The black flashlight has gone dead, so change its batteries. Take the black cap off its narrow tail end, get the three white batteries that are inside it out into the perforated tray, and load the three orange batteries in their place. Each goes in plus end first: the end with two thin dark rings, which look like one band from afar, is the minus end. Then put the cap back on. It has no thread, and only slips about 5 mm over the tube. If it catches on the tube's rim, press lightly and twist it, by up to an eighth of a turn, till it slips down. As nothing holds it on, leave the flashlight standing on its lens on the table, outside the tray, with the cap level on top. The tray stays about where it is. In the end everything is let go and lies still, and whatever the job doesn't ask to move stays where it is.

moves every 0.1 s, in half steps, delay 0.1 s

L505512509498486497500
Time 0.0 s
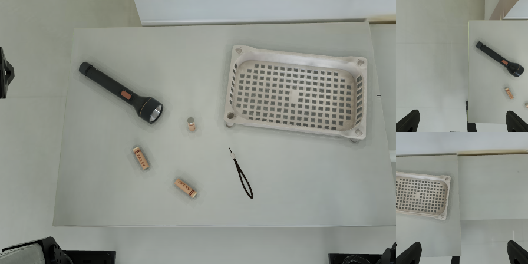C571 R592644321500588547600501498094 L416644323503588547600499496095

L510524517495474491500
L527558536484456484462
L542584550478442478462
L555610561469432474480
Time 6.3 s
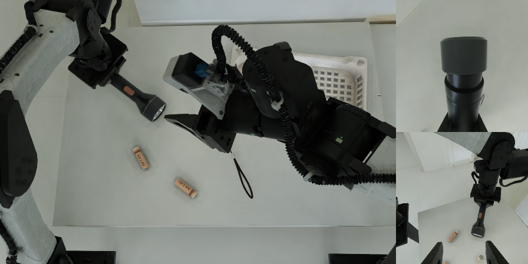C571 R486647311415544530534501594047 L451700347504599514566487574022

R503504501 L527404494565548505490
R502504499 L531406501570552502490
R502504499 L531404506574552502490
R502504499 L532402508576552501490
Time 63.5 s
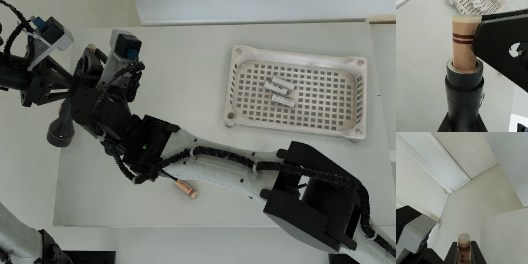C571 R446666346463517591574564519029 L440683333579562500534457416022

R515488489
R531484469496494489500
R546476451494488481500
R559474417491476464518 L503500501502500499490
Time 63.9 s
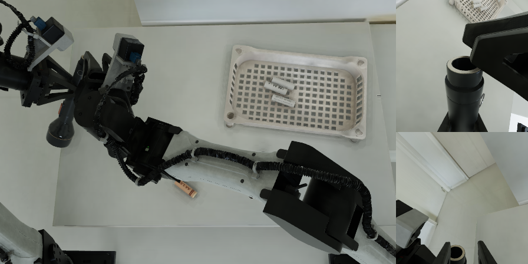C571 R449669345463520591577562518030 L440683333578562500534457416022

R557482388488462450518 L505498504506500499490
R555504364486450437510 L514492501524500498490
R555528352483442432500 L524486498540502498490
R563554355479440429500 L539474480561502498490
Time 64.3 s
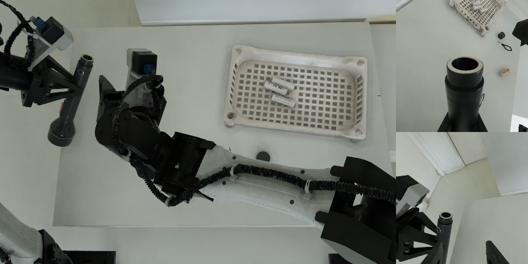C571 R459668331456533583585546526047 L440683333579561502534459415022

R571570360479438429500 L548460475577502498490
R575582367477438430500 L557454471586504498490
R579588371476436433500 L560452476588504494490
R582596381475436438500 L557454480587502495490
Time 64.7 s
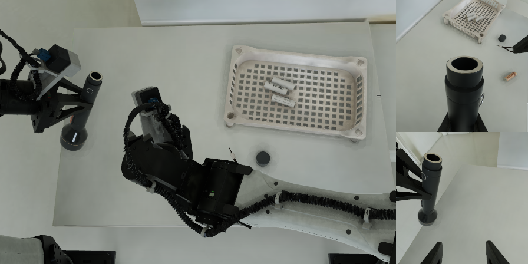C571 R470680309450559563585520549047 L449678324580556522532491406022

R587602390474436441500 L556452480587502495490
R589602400473438447500 L554446481588500494490
R586598408473440451500 L552440482591500495490
R573574430477454463500 L552438482593498494490
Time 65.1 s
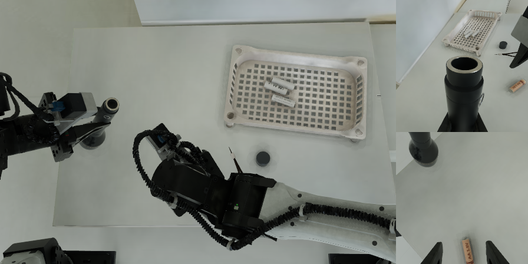C571 R482695296454577544574507567047 L457676316581546536530520407022

R560552448481466474500 L549434482593498494490
R539522471488480486500 L544436485590494493490
R528504484493488492500 L538436486587490495490
R519492489495492496500 L528446493570490493490
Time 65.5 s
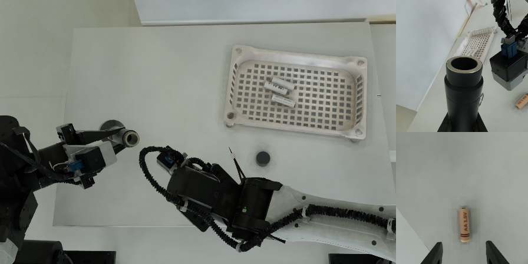C571 R489705290459586531564503577047 L467672307585528543525551418022

R517492490496494497500 L521454500556490494490
R517490490 L504458516542486493490
R517490493 L496466525531484494490
R517490493 L491464528528482493490
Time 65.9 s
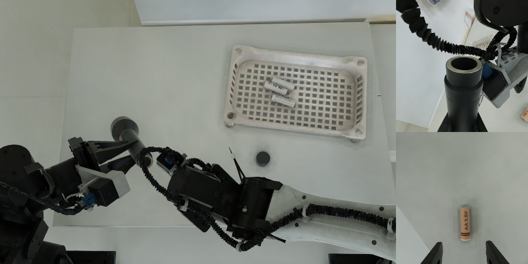C571 R489705289459586530563503578047 L472670302588520544522565427022

R515494494 L491464528527484494490
R512500493 L491464525527484494490
R509506495 L490466524524486494490
R505506497 L494466522524488494490
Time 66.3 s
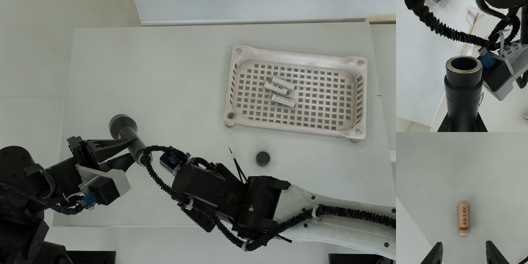C571 R491703289459587529562504578047 L471670303586520546523566428022

L495464519522490495490
L497462515522494495490
L499466510519496496490
L500474504514498497490
